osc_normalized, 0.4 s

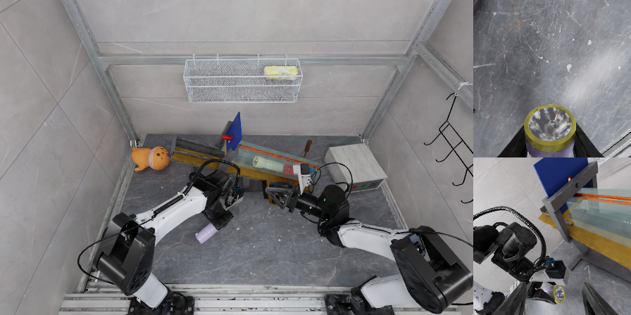R 299 -40 239, 44 90 4, 71 -33 -62, 58. L 257 125 97, 11 -14 -98, -75 -66 2, 45. Camera -114 72 896, 63 0 -77, -1 -100 0

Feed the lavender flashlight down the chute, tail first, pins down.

[-0.241, 0.079, 0.130, 0.074, -0.265, 0.264, -0.24, -0.103, -0.012, 0.264, -0.243, -0.102, 0.332, 1.00]
